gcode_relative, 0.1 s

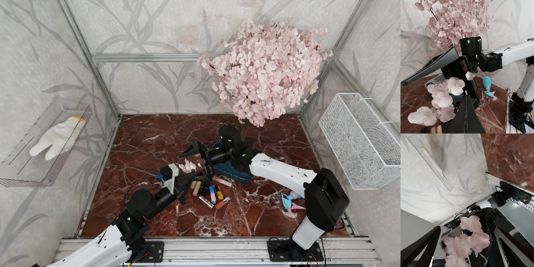R 221 106 273, -31 94 -13, -45 -26 -85, 93. L 187 80 281, 62 -78 11, -78 -60 17, 0. Camera -122 52 880, 63 1 -77, 0 -100 -1

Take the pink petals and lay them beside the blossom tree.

T1 G91 G1 X0.0 Y0.0 Z0.0 A0.0 B0.0 C0.0 S87.0
T2 G91 G1 X0.5 Y0.8 Z-0.2 A0.0 B0.0 C0.0 S0.0
